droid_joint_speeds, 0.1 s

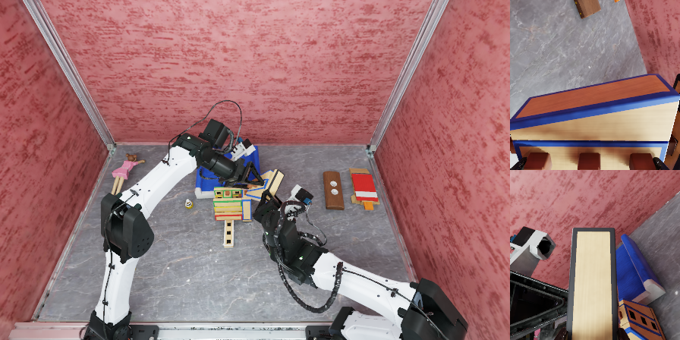R joints 50 68 38 14 43 59, 315 -106 241, 98 11 -19, -7 -67 -74, 31. L joints -30 126 125 -62 47 -16, 377 -57 217, -10 -78 -61, -40 -53 75, 77. Camera -126 -62 893, 64 0 -77, 0 -100 0

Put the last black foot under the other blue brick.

[-0.05, -0.02, 0.18, -0.40, -0.12, 0.01, 1.00, 0.00, -0.01, 0.00, -0.01, 0.00, 0.00, 0.62]
